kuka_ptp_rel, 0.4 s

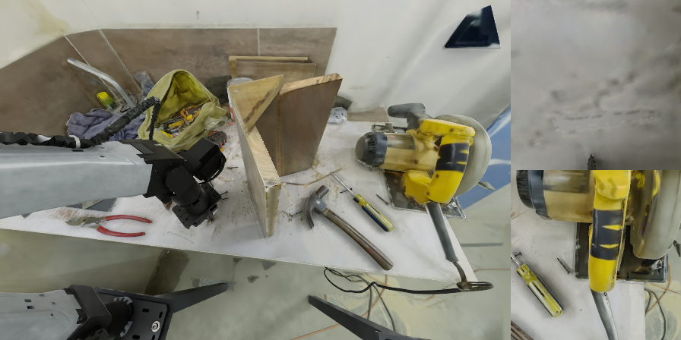R joints -13 78 98 -83 -7 -12, 279 -356 314, 46 1 -89, 0 -100 -1, 93. L joints -29 97 51 -44 0 -81, 233 181 16, 0 -1 -100, 79 -62 0, 18. Camera 112 12 457, 53 11 -84, 11 -99 -6

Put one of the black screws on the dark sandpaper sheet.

L: PTP_REL {A1 0.07, A2 -0.03, A3 -0.11, A4 0.07, A5 0.00, A6 0.03}
L: GRIP(18.4)
